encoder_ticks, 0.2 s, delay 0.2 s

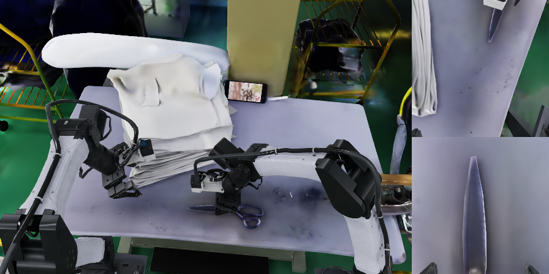R joints 55 117 80 -36 -12 -34, 223 47 36, -1 37 -93, 100 3 0, 66. L joints 3 64 60 -78 29 71, 189 269 189, 15 -47 -87, -94 -33 2, 91. Camera -297 34 948, 65 6 -76, 8 -100 -1
2677,3382,2963,1640,1906,1656,66,2079,2779,2733,1160,2377,2858,91

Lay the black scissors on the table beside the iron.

2683,3402,2939,1671,1914,1673,66,2081,2784,2738,1159,2382,2862,92
